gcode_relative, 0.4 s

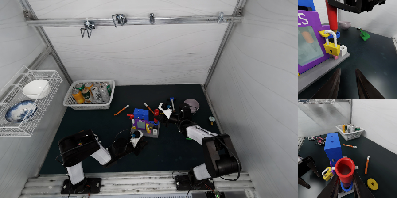R 338 -112 167, 44 86 -25, 89 -45 0, 26. L 223 -36 58, 51 -81 -30, -83 -56 10, 33. Camera -138 -58 879, 65 -1 -76, -2 -100 -1

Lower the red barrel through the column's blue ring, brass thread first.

T1 G91 G1 X0.3 Y0.9 Z0.9 A0.0 B0.0 C0.0 S0.0
T2 G91 G1 X0.0 Y0.0 Z0.0 A0.0 B0.0 C0.0 S32.8
